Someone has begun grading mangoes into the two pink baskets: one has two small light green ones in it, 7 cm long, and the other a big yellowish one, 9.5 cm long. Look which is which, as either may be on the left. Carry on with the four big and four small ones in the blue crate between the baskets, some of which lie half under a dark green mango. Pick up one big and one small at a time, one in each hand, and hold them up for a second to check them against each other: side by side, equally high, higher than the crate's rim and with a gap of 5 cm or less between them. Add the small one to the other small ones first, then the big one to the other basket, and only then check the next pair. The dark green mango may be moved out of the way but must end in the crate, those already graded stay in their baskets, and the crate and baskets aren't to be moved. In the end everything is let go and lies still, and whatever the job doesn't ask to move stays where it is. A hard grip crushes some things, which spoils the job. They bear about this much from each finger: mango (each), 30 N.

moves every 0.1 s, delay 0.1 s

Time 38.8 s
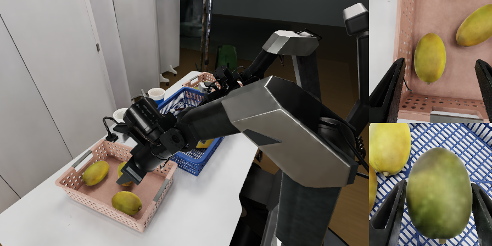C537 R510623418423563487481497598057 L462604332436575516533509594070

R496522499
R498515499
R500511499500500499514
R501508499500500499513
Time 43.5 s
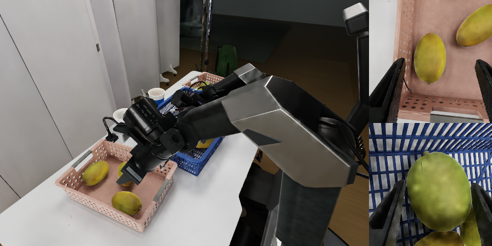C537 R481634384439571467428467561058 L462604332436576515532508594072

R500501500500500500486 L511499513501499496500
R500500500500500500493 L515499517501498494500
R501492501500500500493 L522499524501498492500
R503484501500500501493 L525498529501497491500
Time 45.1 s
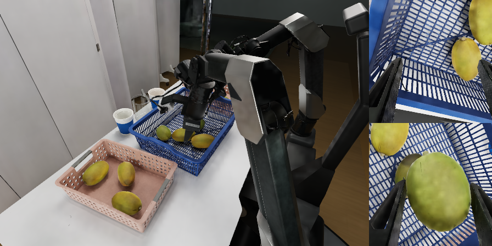C537 R515601422432573496459466584058 L502607376481596518510483598075

R514488518500506501490 L519512527503498492500
R508491513500504501490 L515510522503499493500
R503493507 L510507516502499495500
R501495504 L507505512501499497500
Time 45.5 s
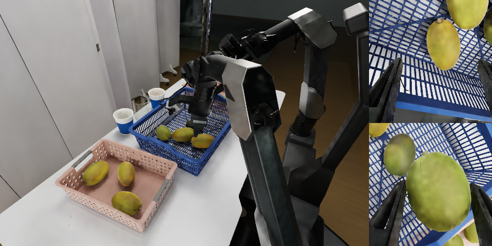C537 R520598428433574501464466587058 L509611386491597522505478598075

R500495501 L505504508501500497500
R499495501 L504503506
R499494501 L502502503
R499494501 L501501501
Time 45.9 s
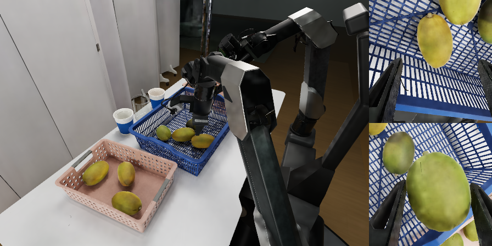C537 R521598429433574501464466587058 L511612389494597523504477597075

R499495501
R499496501
hold
hold
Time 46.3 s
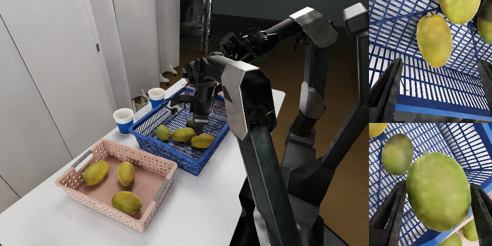C537 R520597429432573501465466587058 L511612389494597523504477597075

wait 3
L501507502
L503513503
L506527505499499500500
L509537507
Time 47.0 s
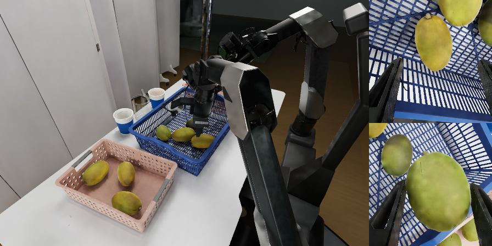C537 R520597429432573502465466587058 L511616390494597523503477597075

L510539506498500500500
L509537504
L506530503
L505524502
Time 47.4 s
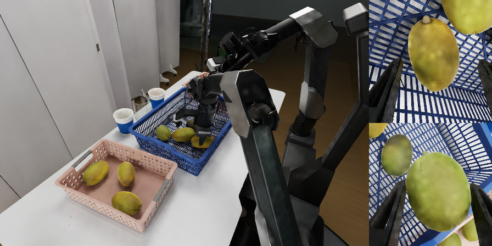C537 R520597429432573502465466587058 L515630393495597522503478597075

L503515501499500501493
L502510501499500501493
L501505501500500501486
L500503500500500501486
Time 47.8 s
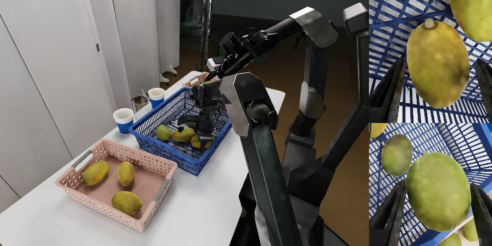C537 R520597429432573502465466587058 L516635393494597522503478598065

L500501500500500500486
L500500500500500500486
L499499501500500501486
L500500500500500500493
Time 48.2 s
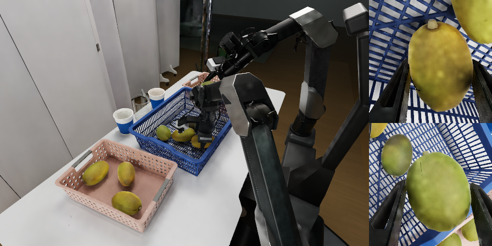C537 R520597429432573502465466587058 L516635393494598521503479598057

L500493500500500500493
L499485500500501500493
L497468504504502502490
L494453510508502504490
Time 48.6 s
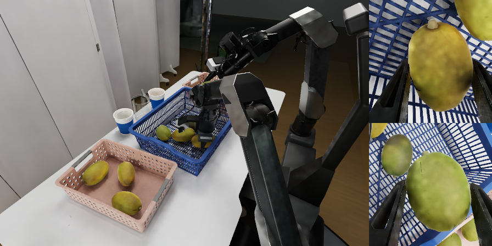C537 R520597429432573502465466587058 L516633393494598520503480598057

L491441522517505507490
L489436532524507510490
L488440534526507511490
L489444533525507511490
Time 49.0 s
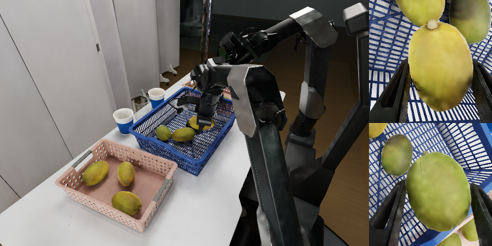C537 R520597429432573502465466587058 L514614401488591541513461591057

L491458526520505509490
L492469518515504506490
L495481511509503504490
L495485507506501503490
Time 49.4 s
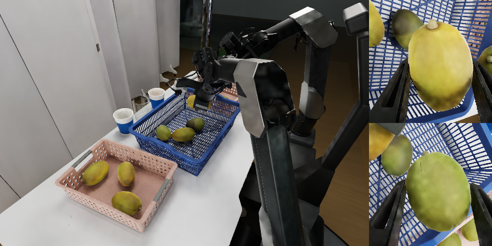C537 R520597429432573502465466587058 L511601411483577561524443578057

L496489503504500502490
L497491502503500501490
L497492501
L497492500
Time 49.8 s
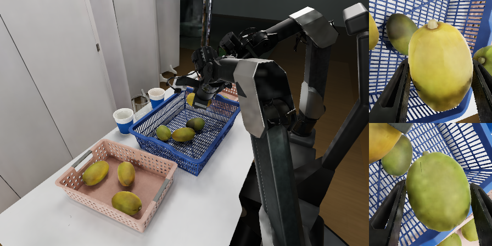C537 R520597429432573502465466587058 L511599412483575563525441577057

L497492500
L497492501
L498493501
L499496500
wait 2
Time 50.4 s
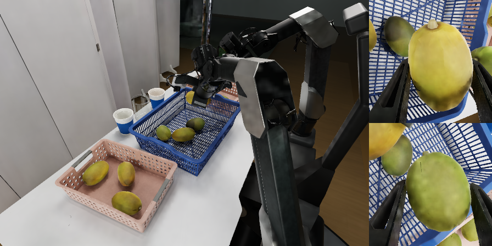C537 R520597429432573502465466587058 L510597412482574565526440576057

hold
hold
hold
hold
hold
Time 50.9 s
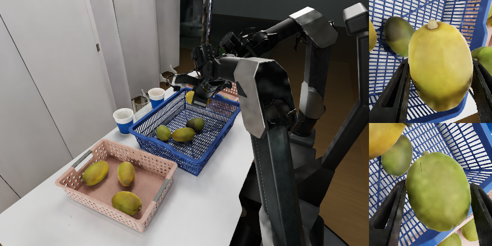C537 R520597429432573502465466587058 L510597412482574565526440576057

hold
hold
hold
hold
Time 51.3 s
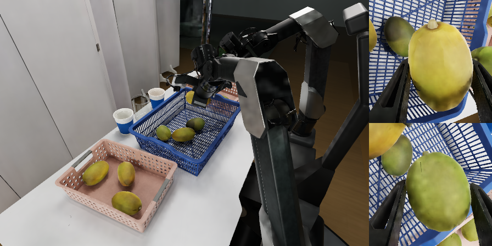C537 R520597429432573502465466587058 L510597412482574565526440576057

hold
hold
R504501509500501500490 L496500493
R507501518501503500490 L492500487498499499490
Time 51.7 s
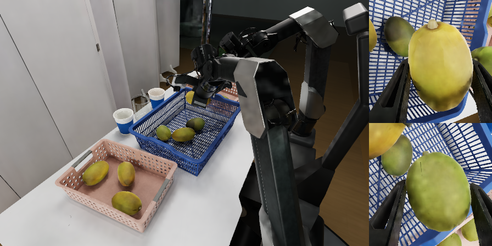C537 R520597429431573502466466587058 L510598412483574565526440576057

R515502538502506499490 L483498472495497498490
R522505551502508498490 L477497462493497497490
R527511564502511497490 L470497450491496496490
R528516568503512497490 L466497445491495496490
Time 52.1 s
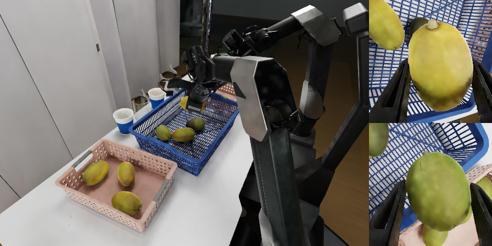C537 R527598447433574510473464589057 L503598398484580557522446582057

R528525568503512497490 L465499442490494496490
R527532566502512497490 L465500441489494496490
R525541562502512496490 L466504442489494495490
R522548560502511496490 L465506443490494495490
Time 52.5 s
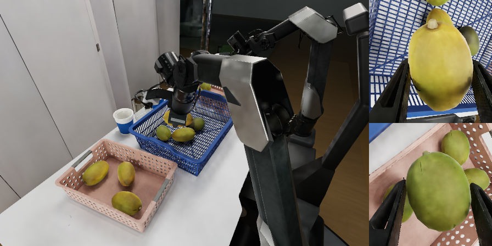C537 R536606469436574522485460590058 L491598378485588545515457589057

R516554548501508496490 L466511443490494496490
R512555538499507496490 L466516444489494496490
R505546523499504497490 L470524449489494496490
R501538513 L473529452489494495490
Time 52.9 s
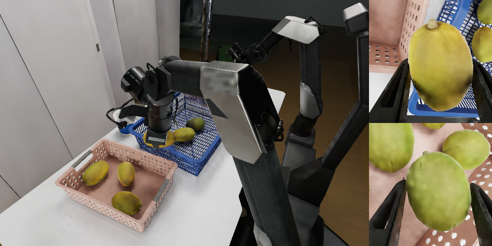C537 R540623487442576530493459591058 L478601357486593533508468594057

R499525506 L481525464492496496490
R500519502 L486521473494497497490
R501512501499500499514 L493513484496498498490
R501508500500500499513 L495509491497499499490
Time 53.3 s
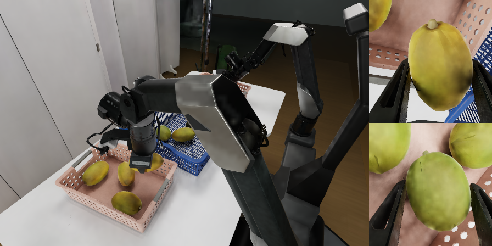C537 R540632490443576530494459591059 L471610344489597523502477597057

R501506500500500499509 L498506496
R502506498 L499504498
R502506498 L500503499
R502506498 L500502499
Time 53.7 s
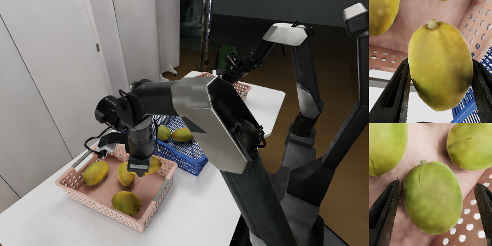C537 R539631490442575531494458591069 L470611343489597522502478598057

R502506498 L500502500
R502505498 L500502499
R502503499 L501502499
hold
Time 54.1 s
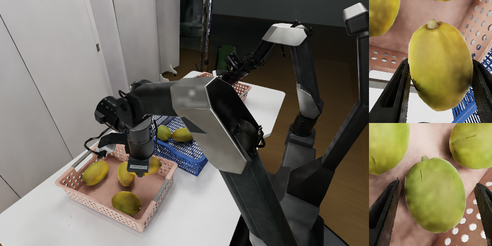C537 R540632490442576531494459591069 L470611343489597521502479598057

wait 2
R502492496 L501510502
R504484492499500500500 L501520503500501499490
R501464480496500502500 L504536505501502498490
R496449471493500503500 L505546506501502499490
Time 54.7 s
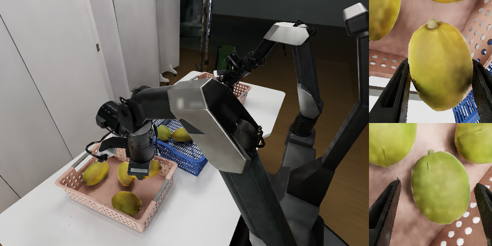C537 R542631487445578529493461592069 L470616343489597521502479598057

R482440461490499505515 L507543505501502498490
R472441454488500506515 L507535503
R463452447486500505509 L504523503
R458462443485499505500 L503514503
